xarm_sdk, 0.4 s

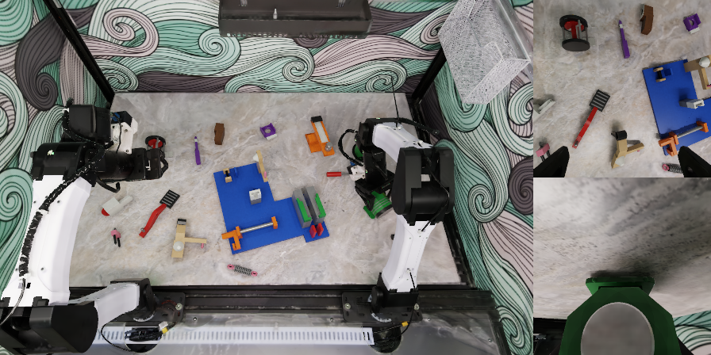R 285 -335 47, -44 -26 -86, 49 -87 1, 58. L 281 279 254, 46 -18 -87, 0 -98 21, 94. Camera -90 0 890, 48 -1 -88, 0 -100 1
right.set_servo_cartesian([285.5, -334.8, 47.5, 179.4, 30.4, 29.2])
right.set_gripper_position(526)
left.set_servo_cartesian([281.1, 279.0, 253.8, 166.6, -26.7, 6.1])
left.set_gripper_position(850)

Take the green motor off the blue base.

right.set_servo_cartesian([289.3, -332.8, 41.0, 179.4, 29.9, 29.5])
right.set_gripper_position(150)
left.set_servo_cartesian([281.1, 279.0, 253.7, 166.5, -26.6, 6.1])
